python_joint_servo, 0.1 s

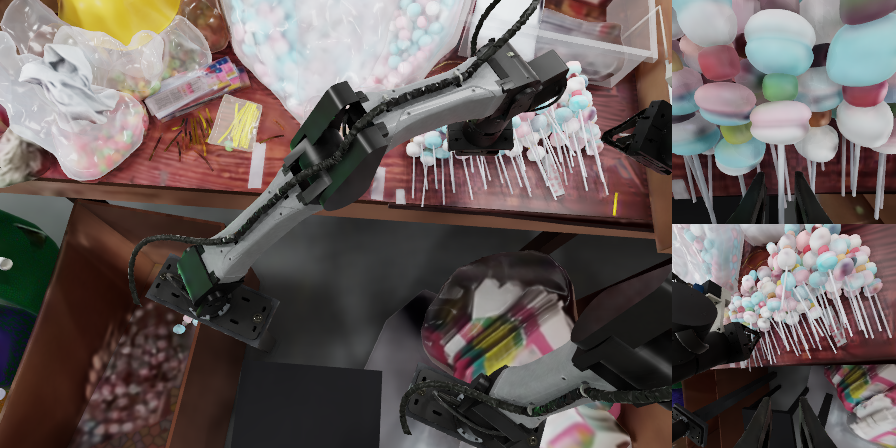R joints -15 104 105 -77 -32 -16, 391 -244 241, 34 46 -82, 16 -89 -43, 22. L joints -39 141 131 -72 -6 -61, 407 -76 69, 16 0 -99, 38 -92 6, 22. Camera -65 -25 814, 32 14 -94, 40 -92 0
right.servo_j([-0.269, 1.814, 1.840, -1.349, -0.562, -0.272])
right.gripper.move(0.022)
left.servo_j([-0.676, 2.467, 2.289, -1.265, -0.102, -1.064])
left.gripper.move(0.022)

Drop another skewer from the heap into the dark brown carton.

left.gripper.move(0.001)
